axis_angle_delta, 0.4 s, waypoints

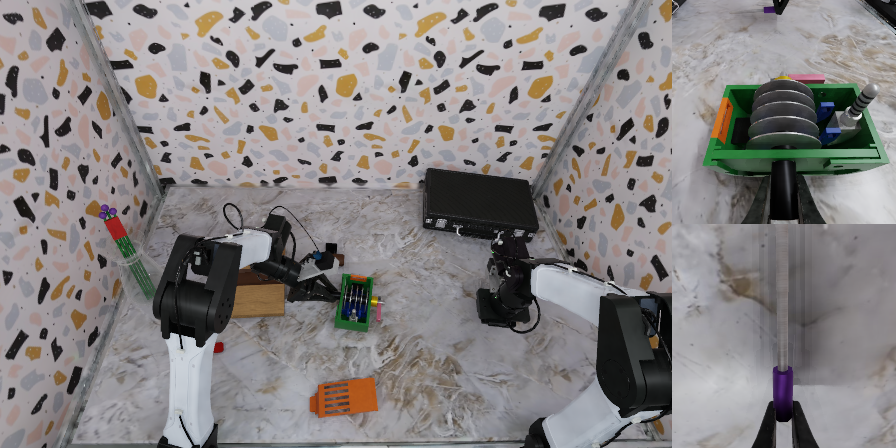R 299 -296 35, 18 -3 -98, -11 -99 1, 11. L 351 66 53, -16 -85 -51, -98 17 1, 18. Camera -136 88 848, 66 -4 -75, -2 -100 3

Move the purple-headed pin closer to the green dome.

right position: -6.0 10.7 4.6; rotation: 0.13 0.22 0.97 3.3; gripper: 0.0
left position: 0.0 0.0 0.0; rotation: -0.52 0.78 -0.33 0.1; gripper: 1.3
